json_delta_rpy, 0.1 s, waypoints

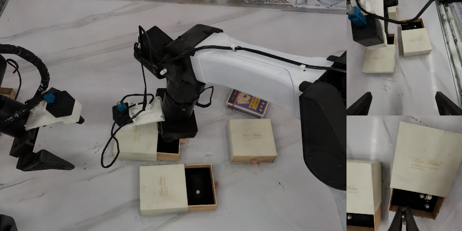R 263 45 66, -7 17 -98, 98 21 -3, 8. L 198 215 131, 4 -73 -68, -100 -3 -2, 92. Camera -111 9 707, 55 4 -83, 8 -100 1

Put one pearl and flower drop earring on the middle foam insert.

{"right": {"position": {"x": -40.8, "y": -37.9, "z": 30.6}, "rotation": {"roll": 1.0, "pitch": -0.9, "yaw": -0.3}, "grip": 0.05}, "left": {"position": {"x": -0.3, "y": 0.2, "z": 0.7}, "rotation": {"roll": 0.0, "pitch": -0.1, "yaw": -0.2}, "grip": 1.00}}
